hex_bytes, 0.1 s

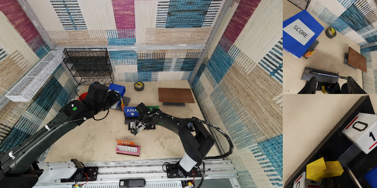R 12 745 354, -17 95 27, -70 -31 64, 0. L -155 484 392, 26 57 78, 77 -61 19, 53. Camera 784, -1 76 65, 100 1 0

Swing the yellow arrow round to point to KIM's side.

81D81D808800800800FFF800800800800800800716
